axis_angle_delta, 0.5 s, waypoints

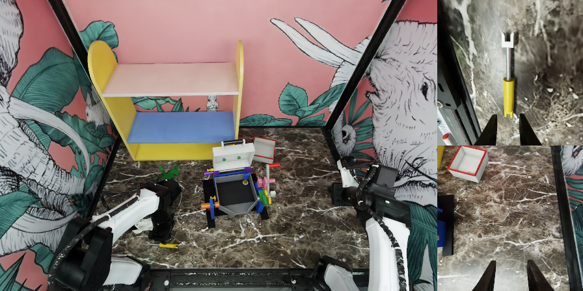R 239 -355 221, 64 0 -77, 0 -100 0, 32. L 134 233 55, -25 3 -97, 97 -8 -25, 23. Camera -112 36 878, 64 0 -77, -1 -100 0

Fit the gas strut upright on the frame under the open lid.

right position: 0.0 0.0 0.0; gripper: 3.3
left position: -0.7 0.0 -3.5; rotation: 0.26 0.96 -0.08 7.3; gripper: 2.3
